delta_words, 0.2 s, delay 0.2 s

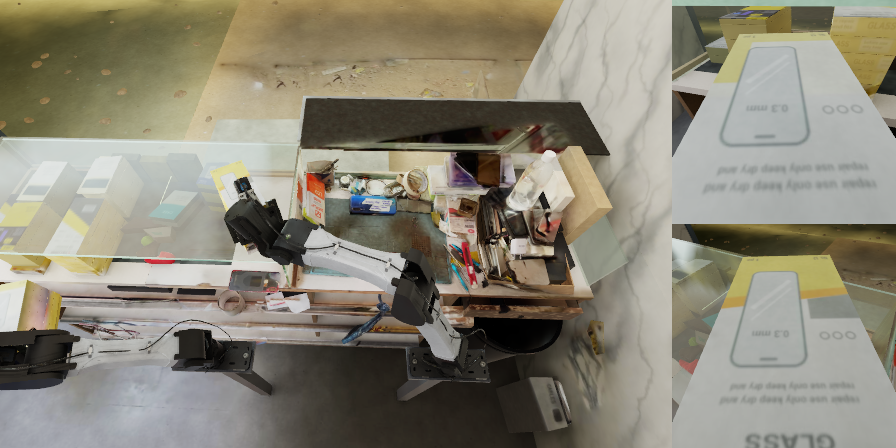R -220 673 473, -46 47 76, 87 5 50, 78. L -822 859 220, -23 32 92, 97 2 24, 80. Camera 940, 0 84 55, 100 1 0

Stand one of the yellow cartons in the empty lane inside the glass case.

R right 8 down 12 away 13 tipaway 2 cw 5 tipright 3 close 40 L right 1 up 17 away 14 tipaway 9 tipleft 1 close 41
